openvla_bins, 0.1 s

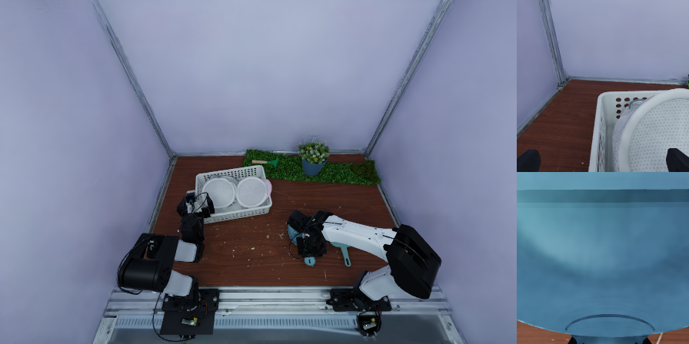R 197 324 821, 5 67 74, 100 -5 -3, 30. L -265 111 888, -21 -70 68, 98 -15 15, 93. Camera 881, -3 -65 -76

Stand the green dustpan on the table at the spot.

128 130 130 128 128 128 64 128 128 128 128 128 128 255
